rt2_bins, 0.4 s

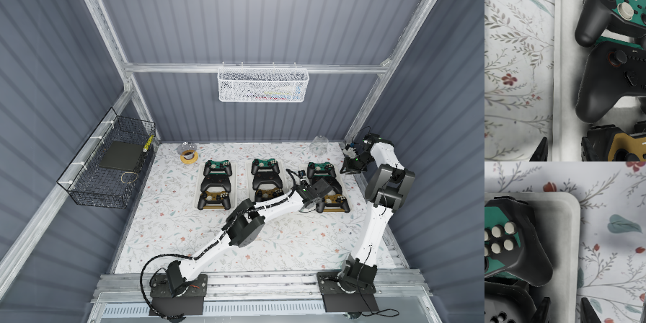R 478 -452 61, 21 20 -96, -1 -98 -21, 25. L 353 -237 58, 58 -33 -74, -1 -92 39, 28. Camera -118 78 867, 64 -1 -77, -2 -100 0

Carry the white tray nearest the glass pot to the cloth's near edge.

0 128 128 128 128 128 128 188 128 128 128 127 127 127 184
